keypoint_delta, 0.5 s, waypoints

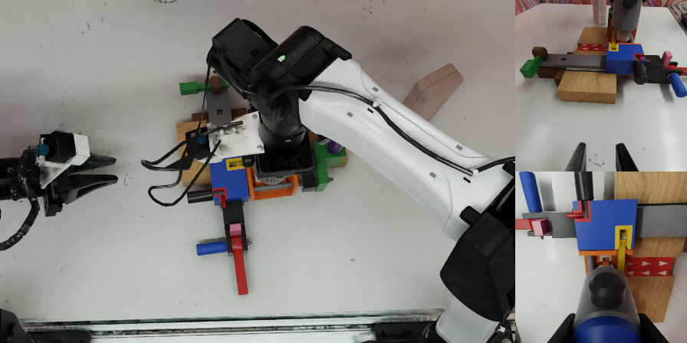R 52 719 254, -1 100 -1, -14 1 99, 50. L -186 777 248, 91 36 20, 22 0 -98, 22. Camera 854, 4 95 31, 100 -4 0

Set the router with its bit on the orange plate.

R501505500492501544503500458 L500500500501500496499500505
